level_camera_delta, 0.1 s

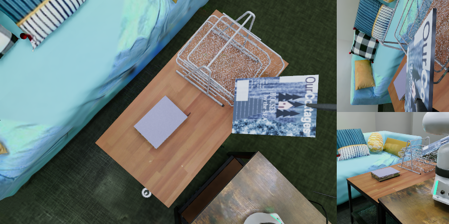R 484 821 148, -87 48 13, 49 87 3, 4. Camera 1168, -1 99 16, 100 1 0

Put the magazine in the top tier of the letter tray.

R569523487496549515496
